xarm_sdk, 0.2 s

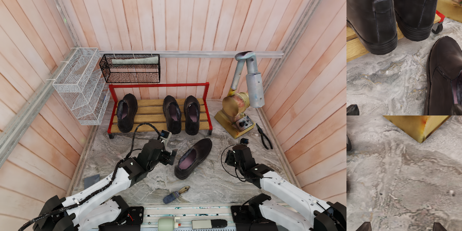R 262 -259 74, 71 -10 -70, -25 -96 -11, 61. L 259 93 174, 71 -45 -54, -50 -86 6, 92. Camera -120 78 871, 64 -2 -77, -1 -100 1
right.set_servo_cartesian([261.8, -259.1, 73.6, -171.1, -44.7, -20.6])
right.set_gripper_position(563)
left.set_servo_cartesian([259.1, 93.2, 173.6, 174.0, -57.0, -25.3])
left.set_gripper_position(850)

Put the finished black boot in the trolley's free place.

right.set_servo_cartesian([211.2, -236.0, 71.7, -171.6, -30.4, -22.9])
right.set_gripper_position(555)
left.set_servo_cartesian([221.1, 42.9, 177.5, 176.1, -49.4, -37.5])
